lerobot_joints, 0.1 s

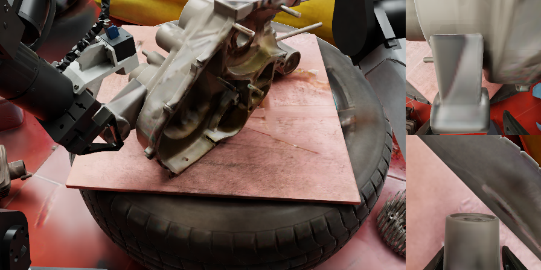R joints 19 153 139 -54 -10 -23, 555 -31 243, 29 27 -92, 69 -73 0, 60. L joints -5 56 35 -48 21 38, 199 170 317, 30 -39 -87, -74 -67 4, 68. Camera -153 34 694, 68 0 -74, 2 -100 2
{"right_j1.pos": 18.8, "right_j2.pos": 152.7, "right_j3.pos": 138.7, "right_j4.pos": -54.2, "right_j5.pos": -9.6, "right_j6.pos": -22.8, "right_grip.pos": 64, "left_j1.pos": -5.5, "left_j2.pos": 56.0, "left_j3.pos": 34.9, "left_j4.pos": -47.9, "left_j5.pos": 21.1, "left_j6.pos": 38.1, "left_grip.pos": 73}

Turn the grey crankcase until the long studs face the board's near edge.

{"right_j1.pos": 18.9, "right_j2.pos": 153.1, "right_j3.pos": 137.8, "right_j4.pos": -53.3, "right_j5.pos": -9.5, "right_j6.pos": -22.1, "right_grip.pos": 48, "left_j1.pos": -5.7, "left_j2.pos": 57.0, "left_j3.pos": 34.7, "left_j4.pos": -44.3, "left_j5.pos": 19.3, "left_j6.pos": 36.9, "left_grip.pos": 65}
